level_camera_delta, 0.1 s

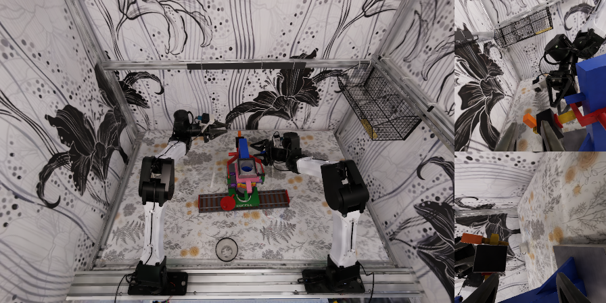R 120 766 637, -82 33 46, 29 94 -17, 62. L -19 646 664, 100 1 8, 8 34 -94, 25. Camera 897, -1 77 64, 100 1 0

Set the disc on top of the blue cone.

R518514517516499474499 L500500500500500500501
